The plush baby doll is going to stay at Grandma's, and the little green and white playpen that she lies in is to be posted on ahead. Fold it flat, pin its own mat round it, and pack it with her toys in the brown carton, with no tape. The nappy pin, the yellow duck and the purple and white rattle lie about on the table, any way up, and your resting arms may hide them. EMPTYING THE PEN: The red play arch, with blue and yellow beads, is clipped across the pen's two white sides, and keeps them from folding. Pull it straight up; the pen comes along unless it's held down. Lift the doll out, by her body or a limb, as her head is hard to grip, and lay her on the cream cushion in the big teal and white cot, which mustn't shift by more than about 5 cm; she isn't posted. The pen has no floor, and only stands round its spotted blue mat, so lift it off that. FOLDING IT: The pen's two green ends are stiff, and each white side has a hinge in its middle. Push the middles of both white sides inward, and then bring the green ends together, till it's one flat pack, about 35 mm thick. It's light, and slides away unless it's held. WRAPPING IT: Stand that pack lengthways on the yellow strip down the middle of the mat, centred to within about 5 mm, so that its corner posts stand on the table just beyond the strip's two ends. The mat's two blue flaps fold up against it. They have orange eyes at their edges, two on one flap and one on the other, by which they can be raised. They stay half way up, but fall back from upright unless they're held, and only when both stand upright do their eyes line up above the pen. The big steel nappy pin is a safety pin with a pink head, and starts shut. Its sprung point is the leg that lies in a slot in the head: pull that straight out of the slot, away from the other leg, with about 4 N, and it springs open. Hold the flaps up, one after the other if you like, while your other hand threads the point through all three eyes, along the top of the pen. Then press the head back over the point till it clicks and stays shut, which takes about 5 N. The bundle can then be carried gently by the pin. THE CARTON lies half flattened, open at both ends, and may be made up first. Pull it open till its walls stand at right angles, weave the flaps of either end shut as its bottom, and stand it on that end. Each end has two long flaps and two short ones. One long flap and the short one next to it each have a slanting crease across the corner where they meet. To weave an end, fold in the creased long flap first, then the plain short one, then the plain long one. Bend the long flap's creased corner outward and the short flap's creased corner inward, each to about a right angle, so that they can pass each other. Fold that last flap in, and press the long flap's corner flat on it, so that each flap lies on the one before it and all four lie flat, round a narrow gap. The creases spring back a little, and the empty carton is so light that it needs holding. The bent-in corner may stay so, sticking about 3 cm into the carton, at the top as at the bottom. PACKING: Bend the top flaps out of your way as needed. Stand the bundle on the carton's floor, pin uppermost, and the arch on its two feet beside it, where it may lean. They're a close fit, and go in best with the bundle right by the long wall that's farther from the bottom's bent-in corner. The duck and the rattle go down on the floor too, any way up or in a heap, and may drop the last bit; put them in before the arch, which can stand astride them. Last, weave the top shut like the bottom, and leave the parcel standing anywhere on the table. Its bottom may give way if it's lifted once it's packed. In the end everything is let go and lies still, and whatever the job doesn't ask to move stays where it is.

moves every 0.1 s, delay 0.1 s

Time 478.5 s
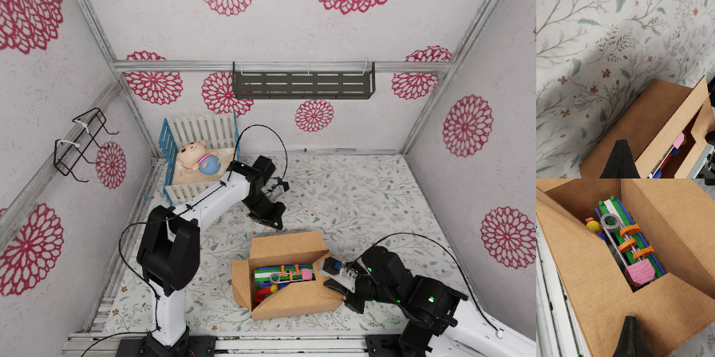C550 R540670304434570526536499593000 L512672346550585485573449453000

R503503499 L503506512504500497500
R502503498 L502509510504500497500
R502504498 L501511509503500498500
R502503498 L502510509503500497500
R503504499 L502505511504500497500
